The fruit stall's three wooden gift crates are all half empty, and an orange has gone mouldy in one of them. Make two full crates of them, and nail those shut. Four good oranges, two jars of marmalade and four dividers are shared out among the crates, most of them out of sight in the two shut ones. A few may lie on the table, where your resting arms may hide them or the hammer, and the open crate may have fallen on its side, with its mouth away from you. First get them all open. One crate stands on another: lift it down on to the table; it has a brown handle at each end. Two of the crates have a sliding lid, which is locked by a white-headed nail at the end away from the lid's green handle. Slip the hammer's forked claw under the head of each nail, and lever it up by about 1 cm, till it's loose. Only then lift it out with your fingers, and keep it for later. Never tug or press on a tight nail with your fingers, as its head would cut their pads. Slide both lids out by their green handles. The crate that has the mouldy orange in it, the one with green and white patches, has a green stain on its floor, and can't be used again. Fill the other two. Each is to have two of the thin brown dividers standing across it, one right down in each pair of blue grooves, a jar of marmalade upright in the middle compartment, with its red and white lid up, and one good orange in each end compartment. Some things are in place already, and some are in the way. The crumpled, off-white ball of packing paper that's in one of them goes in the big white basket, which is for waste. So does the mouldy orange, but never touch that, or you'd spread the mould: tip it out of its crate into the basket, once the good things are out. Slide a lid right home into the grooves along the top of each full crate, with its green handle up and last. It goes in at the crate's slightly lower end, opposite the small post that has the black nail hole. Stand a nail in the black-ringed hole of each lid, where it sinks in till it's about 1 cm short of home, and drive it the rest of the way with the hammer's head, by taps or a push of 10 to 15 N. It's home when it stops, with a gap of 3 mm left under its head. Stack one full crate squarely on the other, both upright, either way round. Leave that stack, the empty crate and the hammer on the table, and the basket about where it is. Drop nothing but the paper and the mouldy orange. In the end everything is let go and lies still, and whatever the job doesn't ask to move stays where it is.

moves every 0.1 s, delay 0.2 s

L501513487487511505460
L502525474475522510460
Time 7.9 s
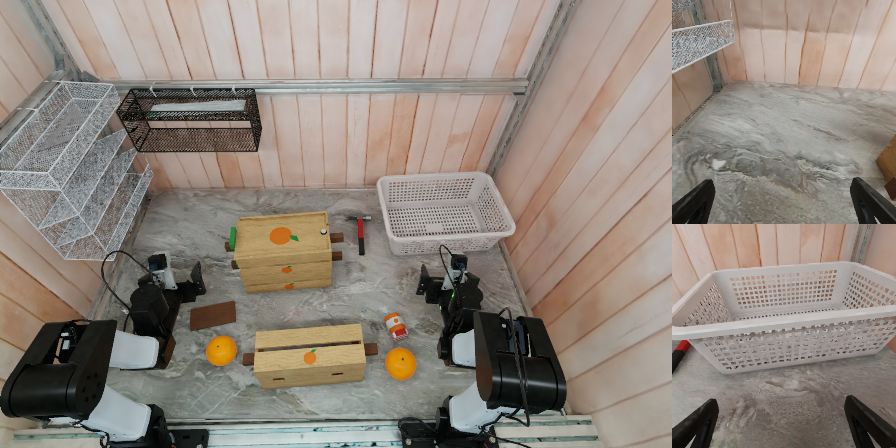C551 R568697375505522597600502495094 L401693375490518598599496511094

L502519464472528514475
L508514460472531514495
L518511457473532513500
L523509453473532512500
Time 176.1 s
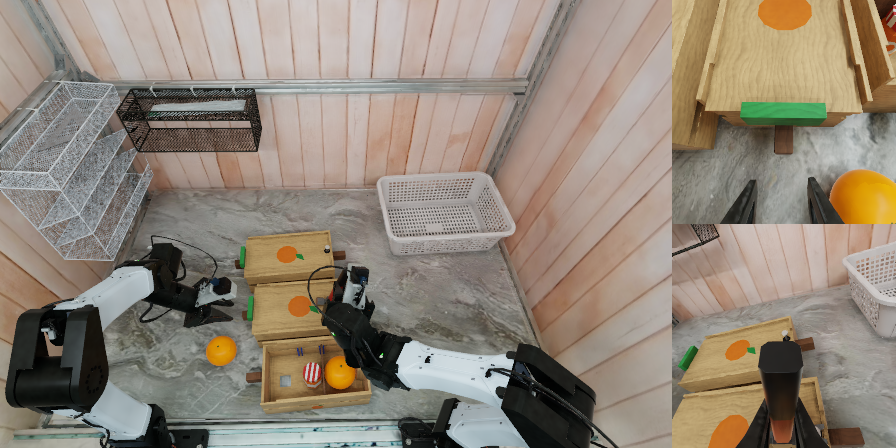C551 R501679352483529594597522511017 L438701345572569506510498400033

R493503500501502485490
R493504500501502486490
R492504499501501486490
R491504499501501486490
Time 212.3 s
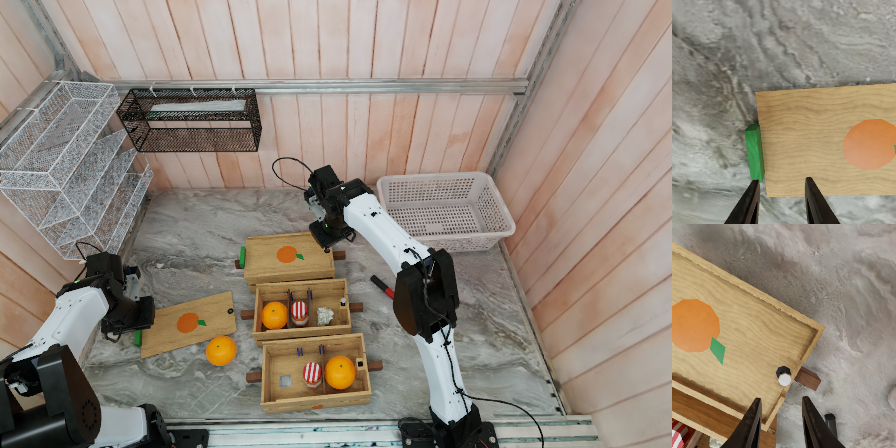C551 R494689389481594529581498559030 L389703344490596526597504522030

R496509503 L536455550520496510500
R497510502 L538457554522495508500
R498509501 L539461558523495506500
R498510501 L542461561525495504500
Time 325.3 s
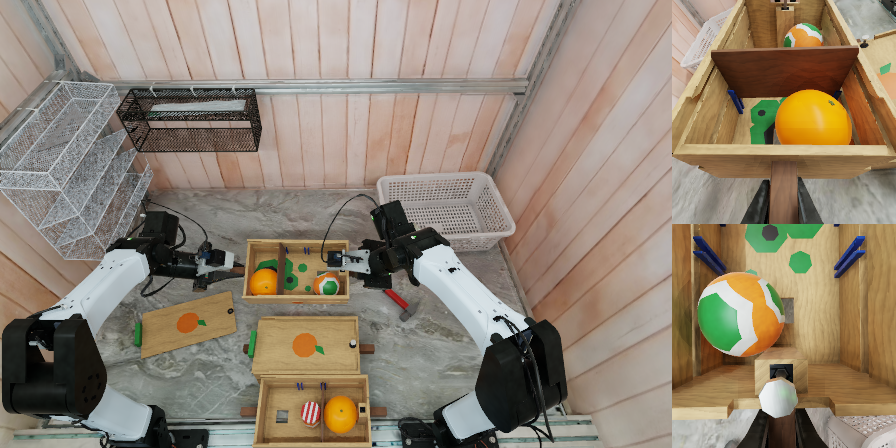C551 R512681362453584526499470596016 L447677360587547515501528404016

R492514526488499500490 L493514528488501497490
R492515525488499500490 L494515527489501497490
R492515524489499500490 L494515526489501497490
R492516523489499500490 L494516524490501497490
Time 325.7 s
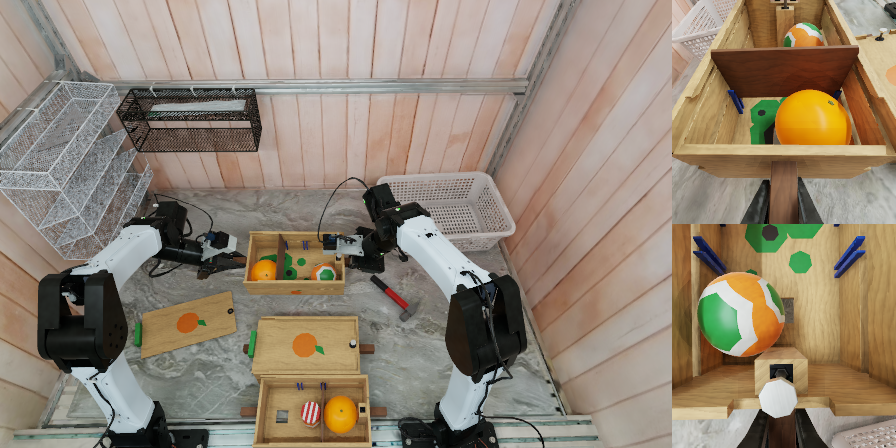C551 R510687372454588514499484599016 L445685371588548508501514401016

R493517519490499501490 L494516521491501497490
R493518516491499501490 L495517517492500497490
R495510508494499501490 L497508509494500498490
R496508507495499501490 L498507507496500498490
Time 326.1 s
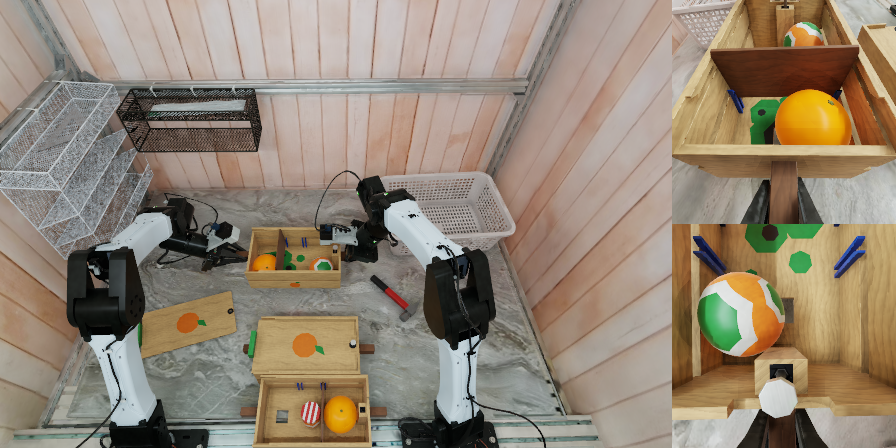C551 R508695381455589505499494600016 L443693380588547503501504400016

R496506507496499501490 L498505507497501498490
R496508509497499501490 L498507508497501498490
R496507505497499501490 L498505506497501498490
R497506501498499502490 L499504501498500498490
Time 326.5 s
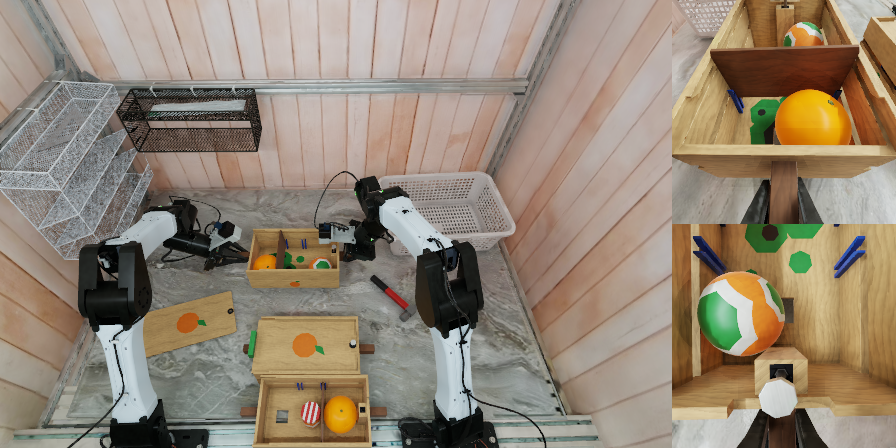C551 R507699384456590502499497600016 L443698383588547501501501400016

R497503501 L499501500
R497504501 L499502500
R497507500 L499505500
R497509500 L499507500
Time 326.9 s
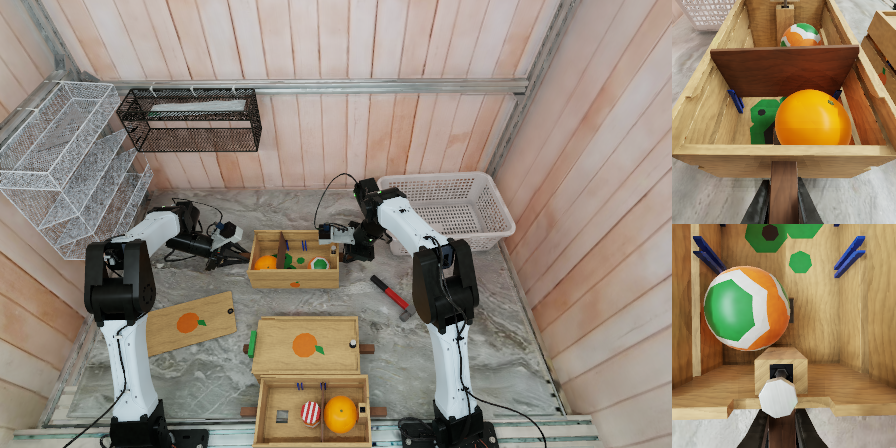C551 R507702384456590501499499600016 L443700383588547500501500400016

R497509499497499501490 L499508499498500498490
R498509498497499501490 L499508499498500498490
R498507497497499501490 L499505498498500498490
R498504497 L499502498
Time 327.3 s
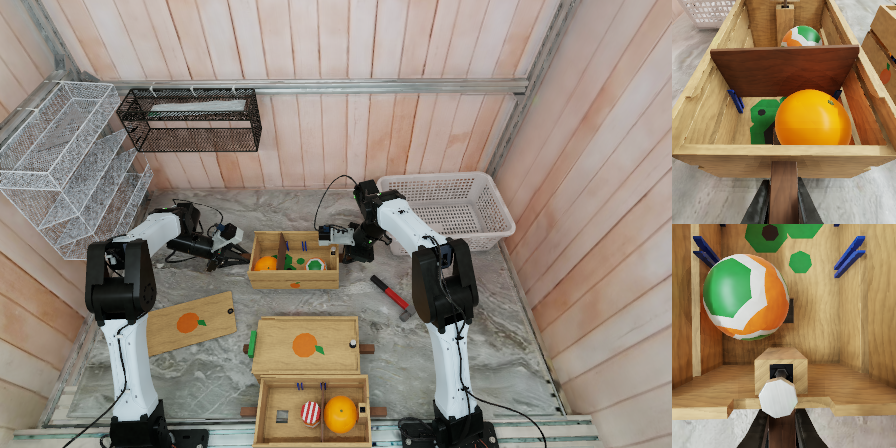C551 R507704384456590501499499600016 L442702384588547500501499400016

R498502497 L499500498
R498502497 L500500498
R498502497 L500500498
R498502498 L500500498
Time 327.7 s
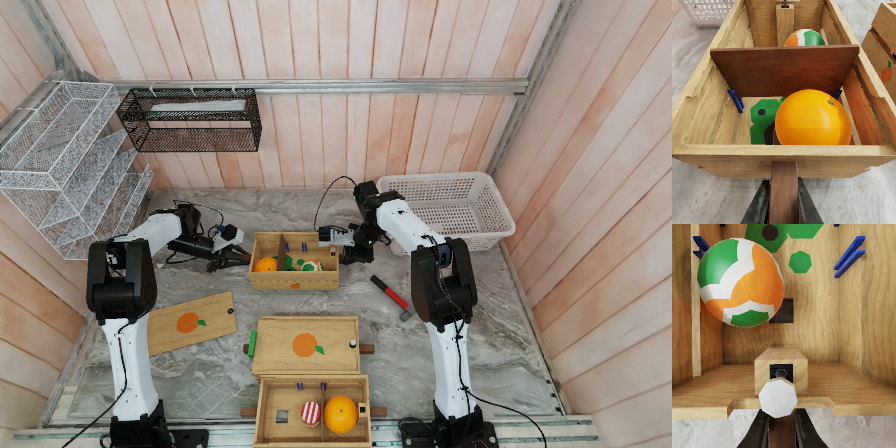C551 R507704384456590500499499600016 L442703384588547500501499400016

R498500498 L500498498
R498498499 L500497499
R498497500 L500496499
R498497500 L500496499
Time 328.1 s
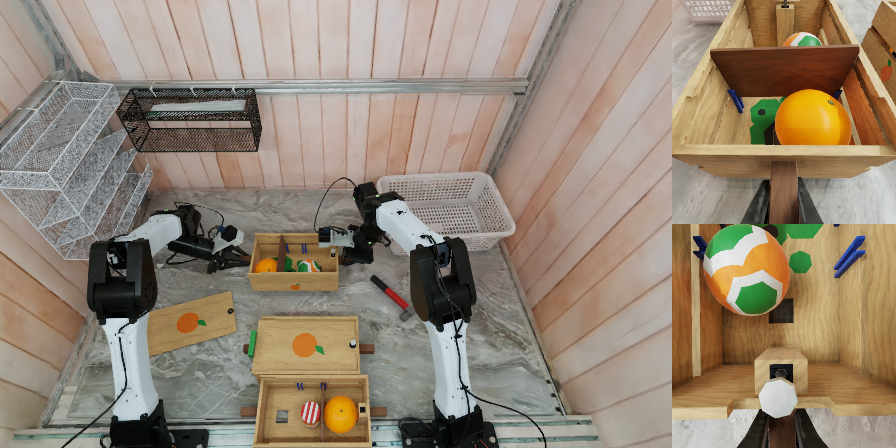C551 R507706384456590499499500600016 L442704383588547500501498400016

R498497500 L500496500
R498497500 L500496500
R498497501 L500496500
R498497502 L500496501
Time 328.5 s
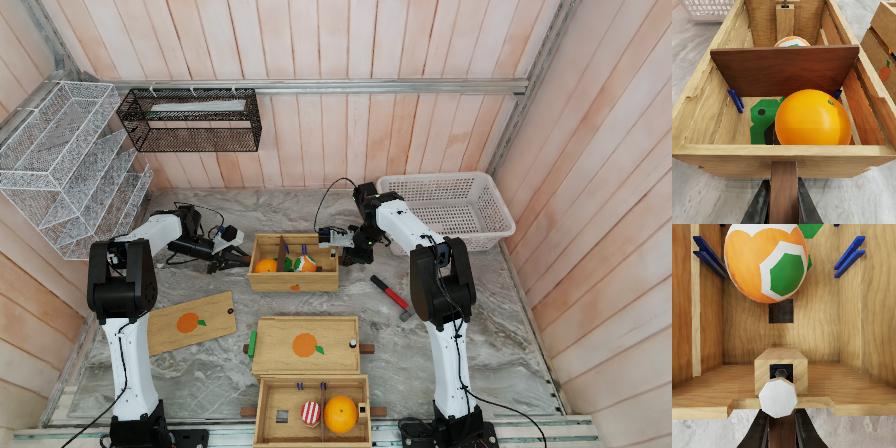C551 R507706384456590498499501600016 L442704383588547499501497400016

R499498502 L501496501
R499498502 L501497501
R499498502 L501497501
R499498501 L501497501
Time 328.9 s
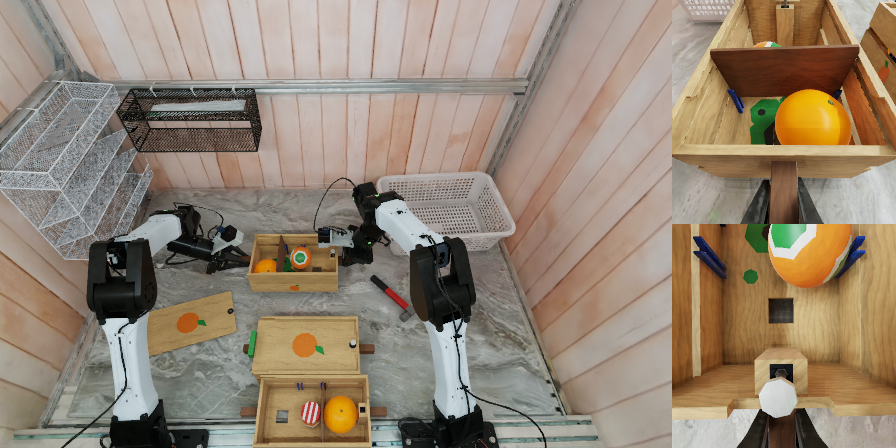C551 R507705384456590498499501600016 L442704383588547499501497400016

L501497501
L501497501
L501497501
L502497501
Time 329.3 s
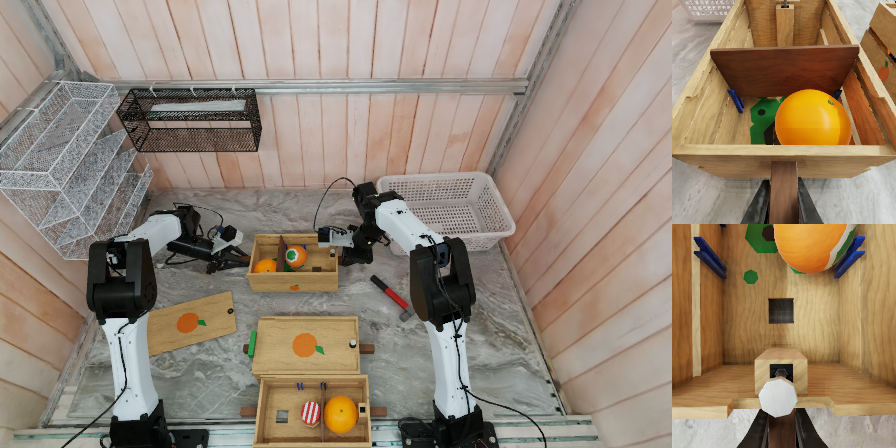C551 R506705384455590498499501600016 L442703383588547499501497400016

L502497501
L502497501
R501499499498499503490 L502493500497500501490
R501498498495498506490 L503489499494499504490
R500497498494498507490 L504484500492499506490
R501500498492498508490 L505483500491499508490
R502502496491498508490 L506483498489499509490
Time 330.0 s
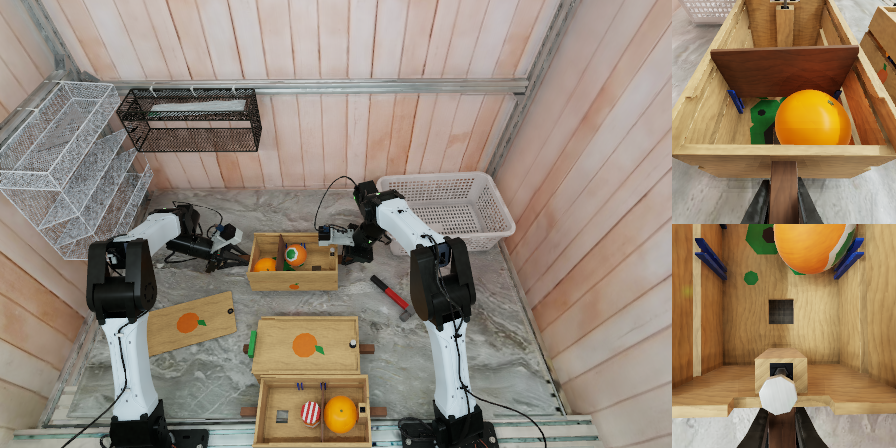C551 R506704385453588497498502600016 L442701384588547499501496400016

R502503495491498508490 L505485497489499509490
R501504493492498506490 L505490495490499508490
R501505493493498504490 L504493496491499507490
R501505494494498503490 L504495497492499507490
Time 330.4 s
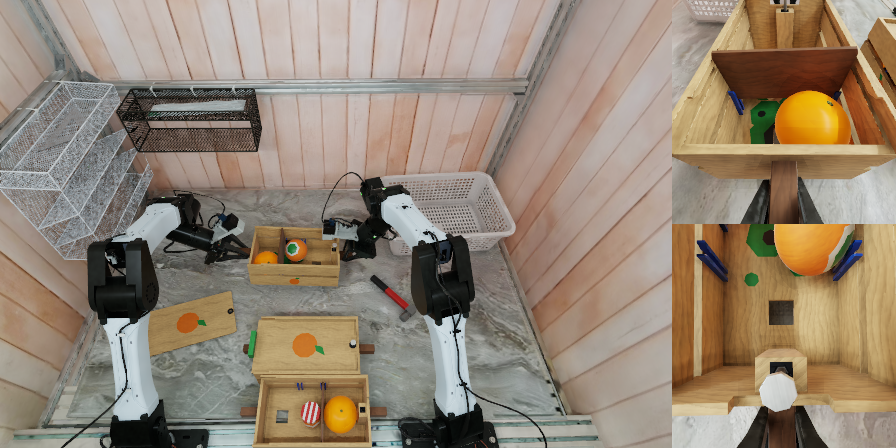C551 R507703386446584493498507600016 L443695385585552497502491400016

R501505496494498503490 L504494499493499507490
R502506497495498503490 L505494500494499506490
R502507496494499502490 L505497500494499506490
R503508495494499501490 L506498499494500505490
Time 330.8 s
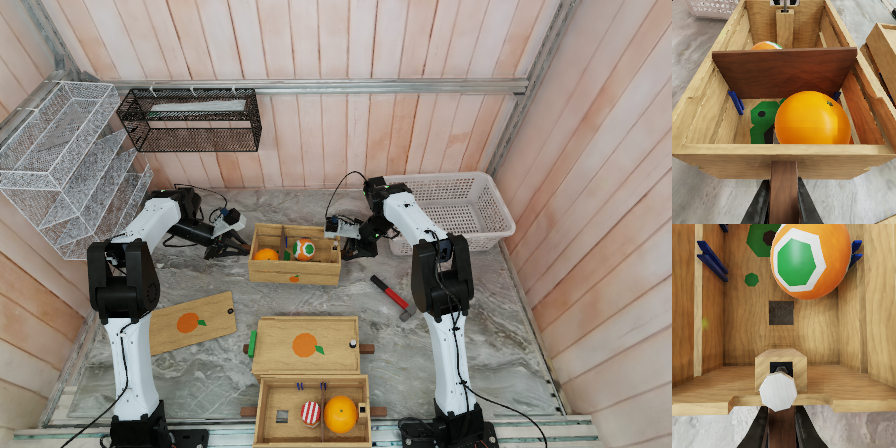C551 R507702386443581491497509600016 L443692385583555496503489401016

R502508494495499500490 L505500499495500504490
R502508494496499500490 L504502498495500504490
R502509493496499499490 L504503497496500503490
R502509494496499499490 L504503498496500503490
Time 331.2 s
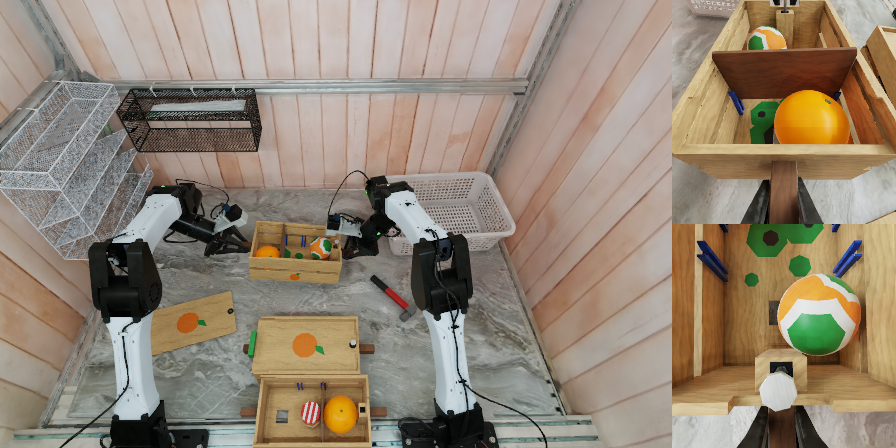C551 R507702387441580489497511599016 L443691386583556495503487401016

R502509494496499499490 L504503498496500503490
R502508495497499499490 L504503499497500503490
R502505496 L504501499498500503490
R502503497 L502500500
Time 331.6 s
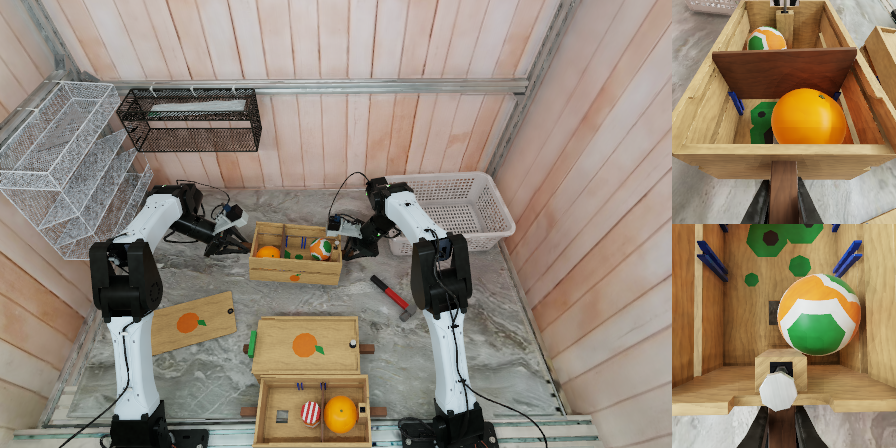C551 R508703386440579487496513599016 L444692385582557494503485401016

R502503498
R501503498
R501503499 L500502500
R501503499 L500502500
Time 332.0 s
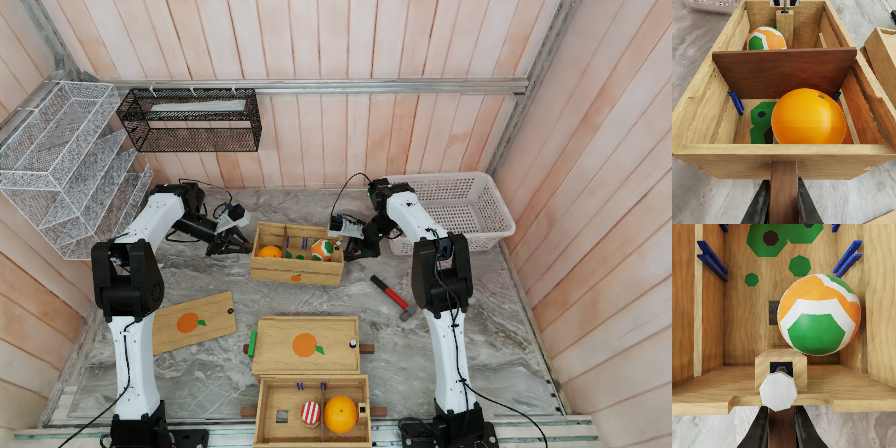C551 R508703386440579487496514599016 L444691385582557494503484401016

R501503499 L500502500
R501503499 L500502501
R502502500
R502501500
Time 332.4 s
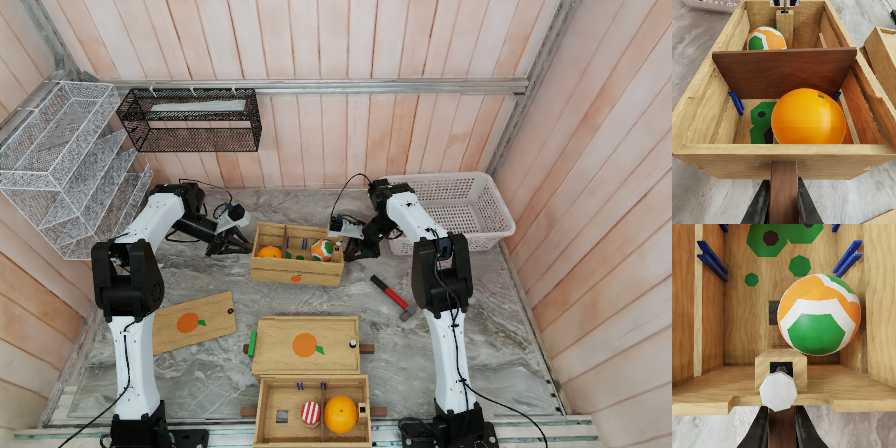C551 R508704386440579487496514599016 L444691385581558493503484401016

hold
R501501500
R501501499
hold
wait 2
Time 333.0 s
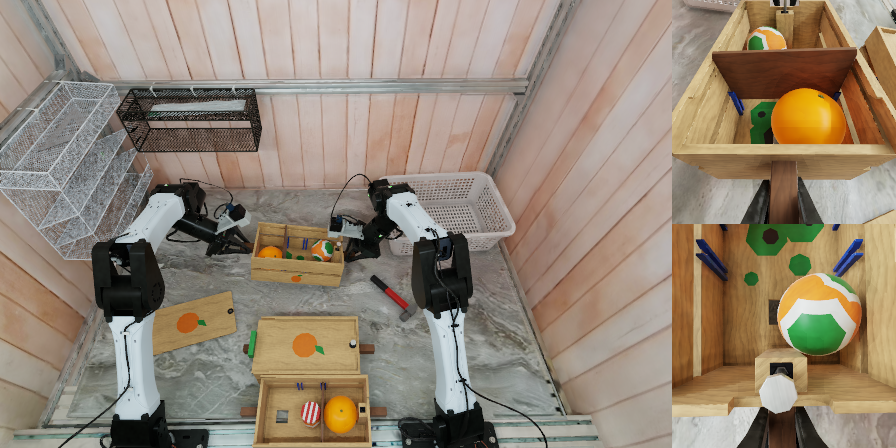C551 R508704386441579487496514599016 L445692385581558493503484401016

hold
hold
hold
hold
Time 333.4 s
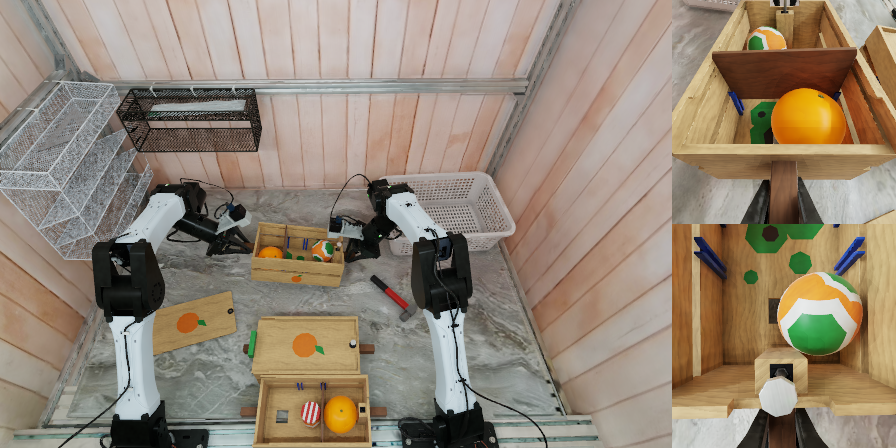C551 R508704386442580487497514599016 L445692385581558493503484401016

hold
hold
hold
R500497495497500499490 L498503496498499498490
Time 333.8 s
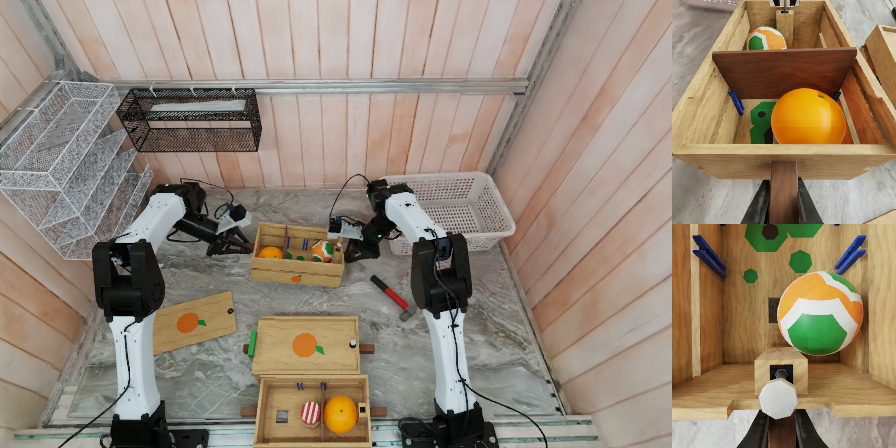C551 R508704386442580487497514599016 L445692385581558493503484401016

R501497490494500497490 L497505492496499495490
R500496487492500495490 L496508489494499494490
R499495487492500495490 L497509488493499494490
R497497489493500496490 L496508490494499495490
R497500489493500497490 L496509490494500496490
R497501489492500497490 L496511489493499496490
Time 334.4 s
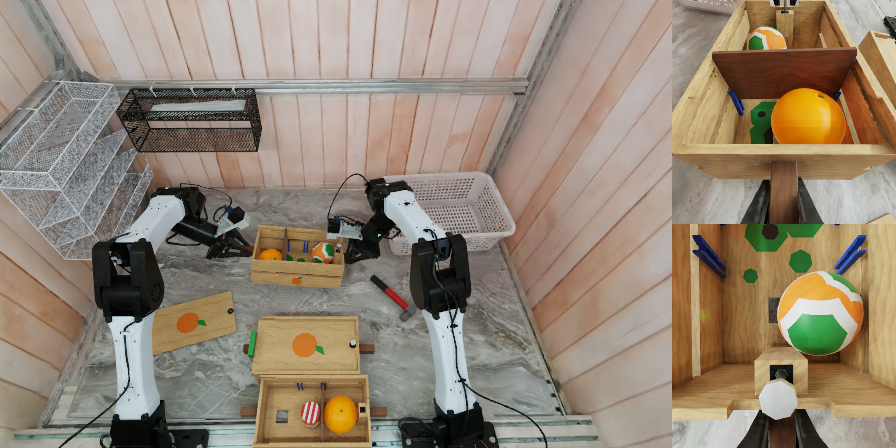C551 R509702383446583484497518598016 L445693383583554491503480402016

R496501490492499497490 L496512489493499495490
R496501491493499498490 L496510490494499496490
R497501492494500499490 L497509491495499497490
R497500492495500499490 L497508491495500497490
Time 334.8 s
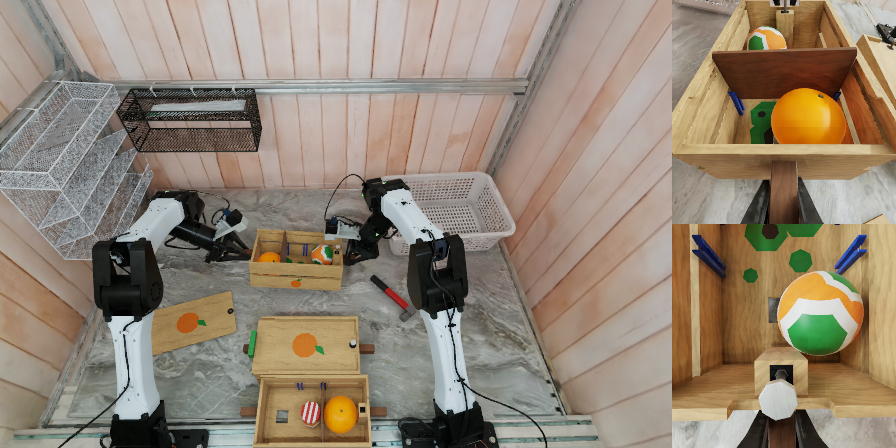C551 R508702382449584480497522598016 L444694381585552490503477403016

R497500494495500499490 L497507492495500497490
R497500495496500500490 L497506493496500498490
R497500496497500501490 L498505494497499498490
R497500497497500501490 L498504494497499499490
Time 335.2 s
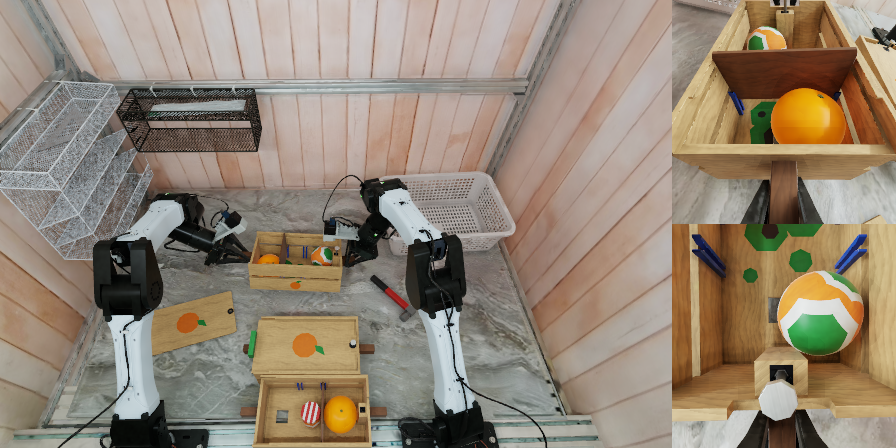C551 R508702381450584478498523597016 L444695381586550489502475403016

R497500497497500501490 L498504494497499499490
R497500498 L498503495
R497499498 L498502497
R498498499 L499500498
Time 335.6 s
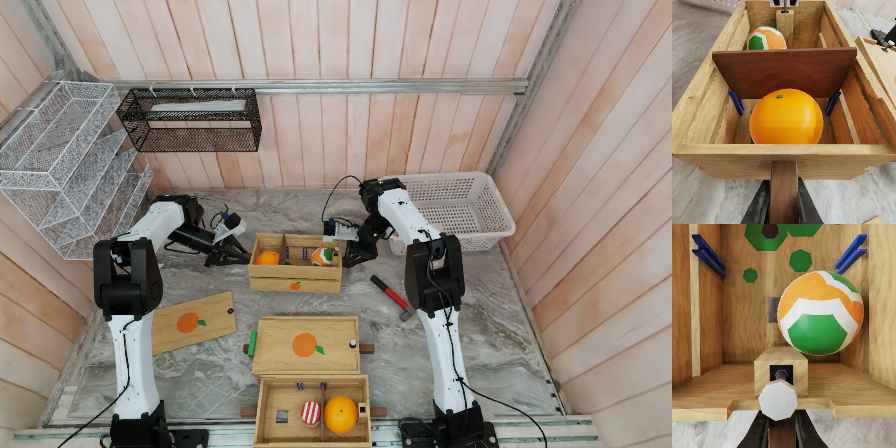C551 R508703380451584476497525597016 L444696380586549488502473404016

R498497501
R498497501
R498497501
R498497502 L499498500
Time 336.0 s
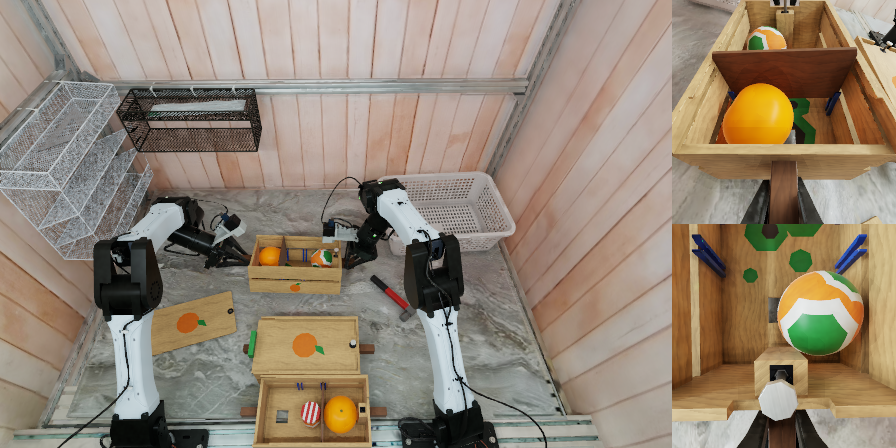C551 R508703379451584475497527596016 L444697379587549488502472404016

R498497502 L499498500
R498497502 L499498500
R498497502 L499498500
R498497502 L499498501
R498497502 L499498501
R498499507506501502490 L499500504505500500490
R497500511511501501490 L499502506510501499490
R497501511513501501490 L499504507513501499490
R499496511515501500490 L500501508515501498490
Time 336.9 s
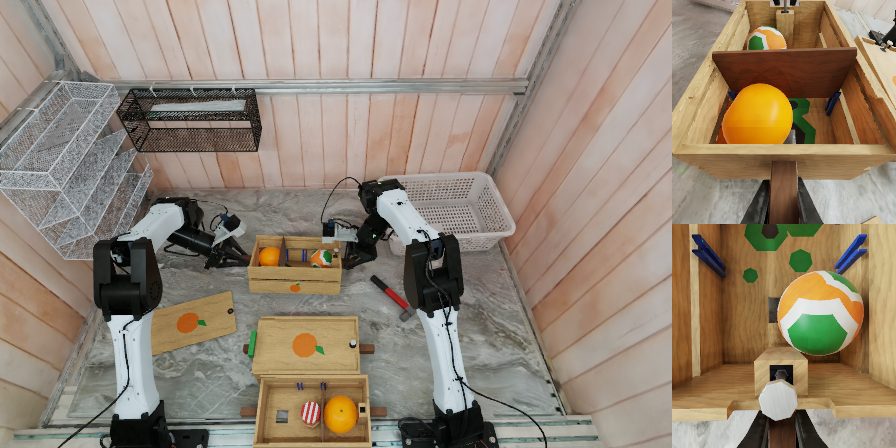C551 R507705380451584476497525597016 L443698379586549489503473404016

R500491513517501500490 L501497509517501497490
R500489514518502499490 L502497511518502497490
R500490514518502499490 L502498511518502497490
R501490514518502498490 L502499512518502496490
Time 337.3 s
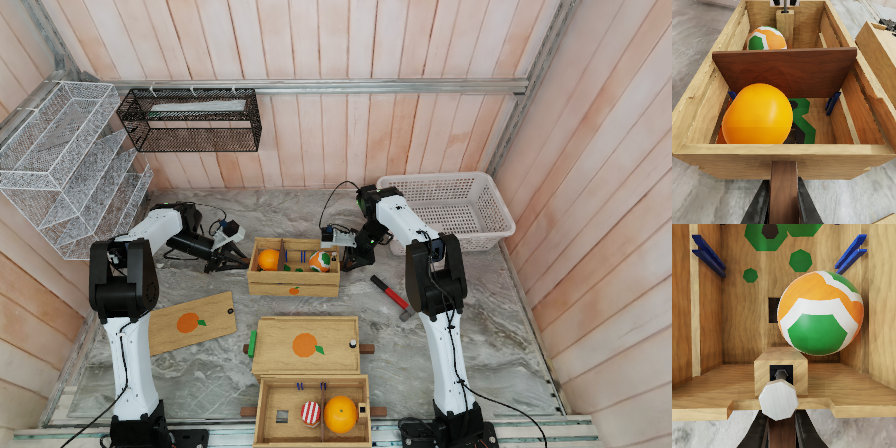C551 R507707380451585484497517599016 L442701379586550493503481402016

R501490514518502499490 L502500512518502496490
R500490514519502499490 L502499512518502497490
R501491511518502499490 L502499510517502497490
R501490509517501499490 L502499508516502497490
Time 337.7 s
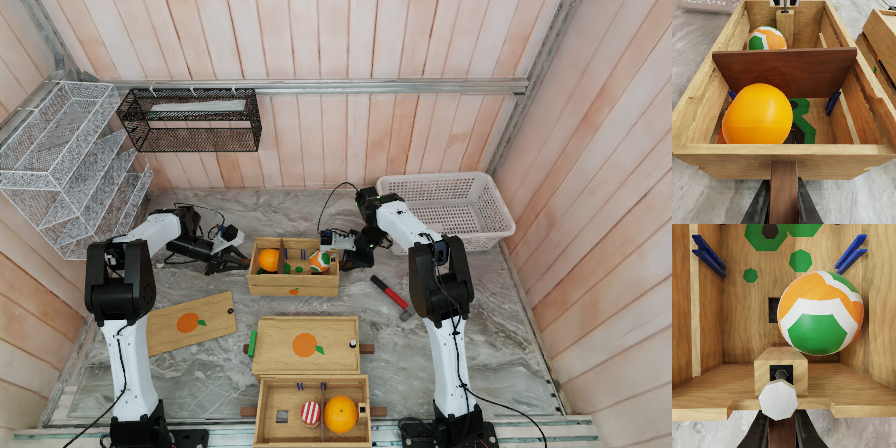C551 R507709381452587493498507600016 L442703380587549497502491400016

R501489509514501499490 L502496509513501497490
R500488510511501499490 L501494509510501497490
R500487511510500500490 L501493509509501498490
R501487509509500500490 L502493508507501498490
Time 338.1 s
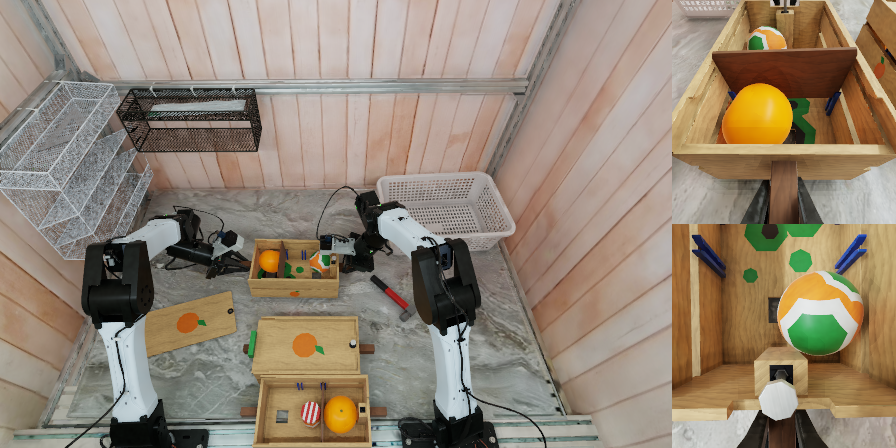C551 R507709381453588499498500600016 L442705380587549500501498400016

R501487508508501500490 L502493507507501498490
R501487507507501500490 L502493506506501498490
R501488506506501500490 L502493505505501498490
R501491505505500500490 L502495504504501499490
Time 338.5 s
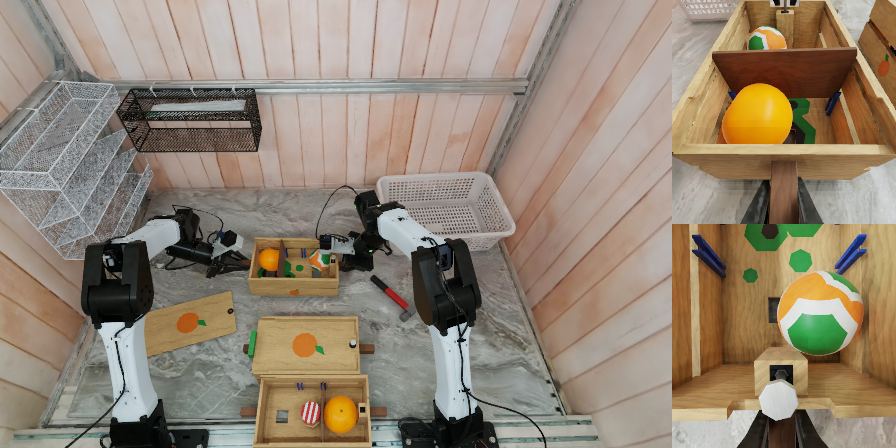C551 R507708382453588502499497600016 L442704381588548502501502400016

R500496503 L501497503
R500498502 L501499502
hold
hold
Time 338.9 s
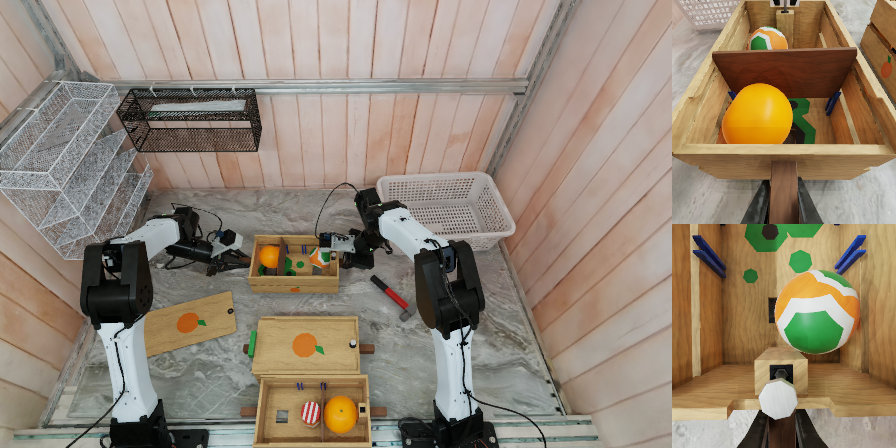C551 R507706383454589505499493600016 L442703382588547503501505400016

hold
hold
hold
hold
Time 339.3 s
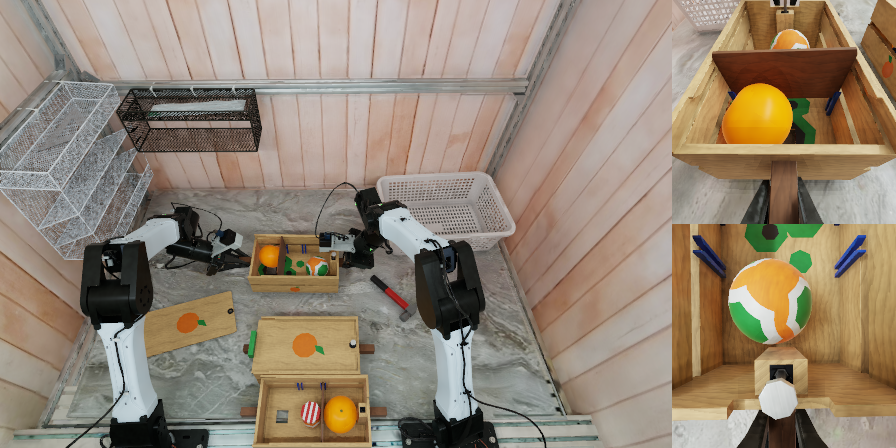C551 R507706383454589506499493600016 L442703382588547503501505400016

hold
hold
hold
hold
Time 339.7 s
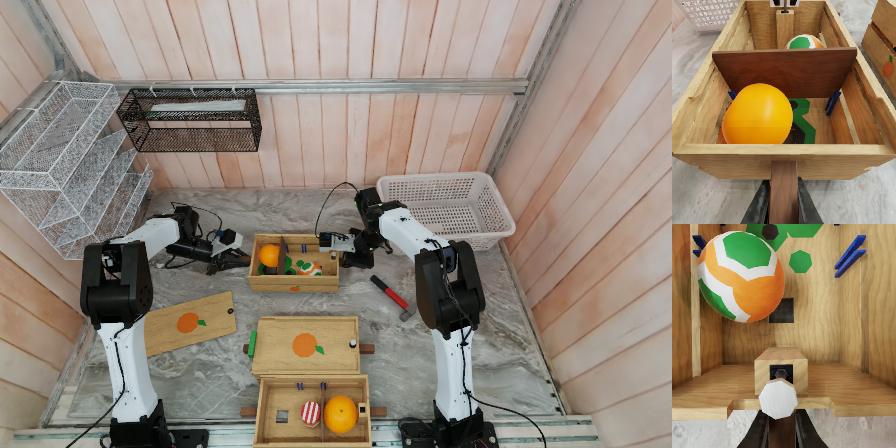C551 R507706383454589506499492600016 L442703382588547503500506400016

hold
hold
hold
hold
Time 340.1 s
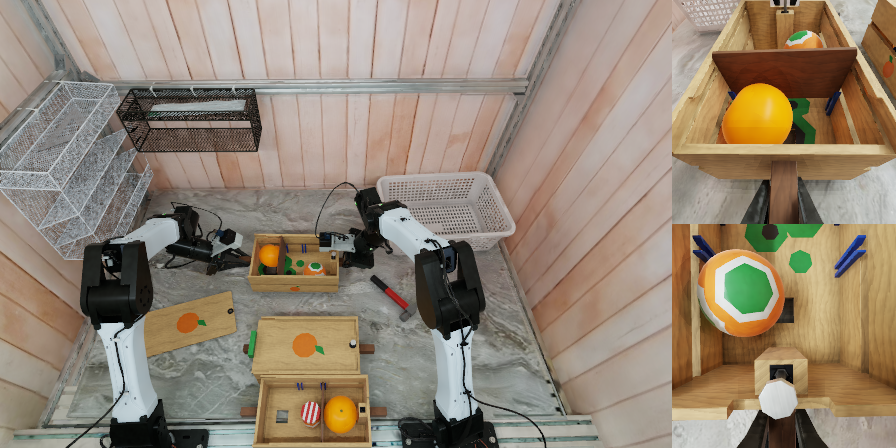C551 R507706383454589506499492600016 L442703382588547503500506400016

hold
hold
hold
hold
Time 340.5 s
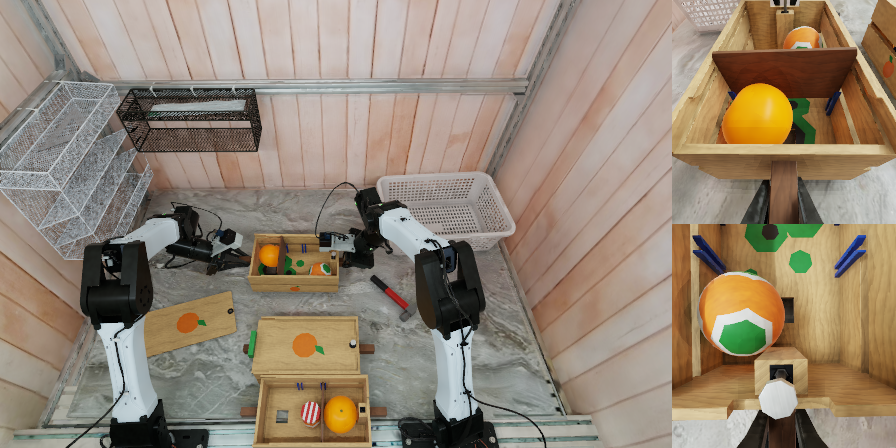C551 R507706383454589506499492600016 L442703382588547503500506400016

hold
R500504499497500500490 L499505500497500499490
R500507499494500499490 L499509501495500499490
R499508501494500499490 L500512501494500498490
R498512502493499499490 L500517500493500498490
R498516501493499499490 L499521498492500498490
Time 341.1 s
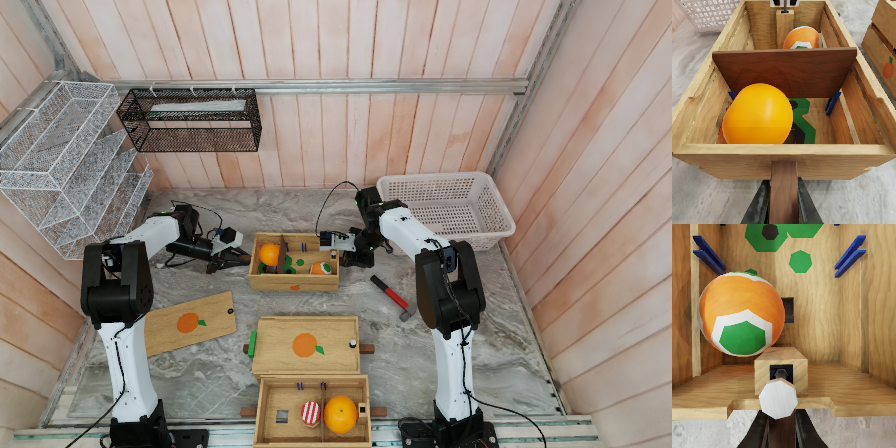C551 R507705384454588506499493600016 L443701383588547503500505400016

R497518500494499499490 L499522498493500498490
R497518500495499499490 L499521498494500499490
R497515499495499499490 L499518497495499499490
R497514500496499500490 L499517497495499499490
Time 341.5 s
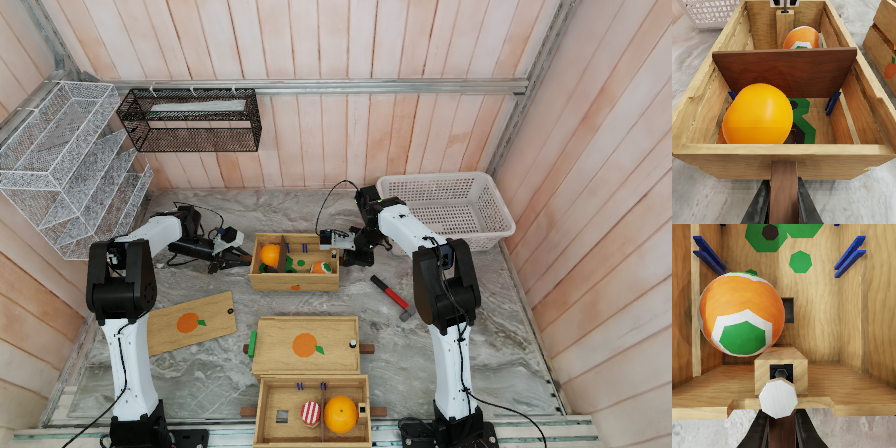C551 R507707384455589503499496600016 L443704384589546501500502400016

R497513500496499500490 L498516497495499499490
R497513500496499500490 L498516497495500499490
R497513500496499500490 L499515497495500499490
R497512499497499500490 L499514497496500499490
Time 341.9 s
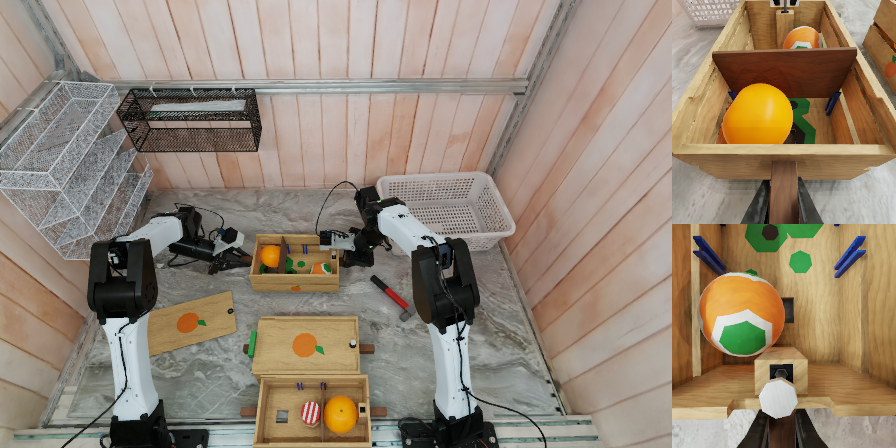C551 R507708384455589502499497600016 L443705384589546501500501400016

R497511499497499500490 L498513497496499499490
R497510499497499500490 L498513497496499499490
R497509499 L499511497497499499490
R498507499 L499508497
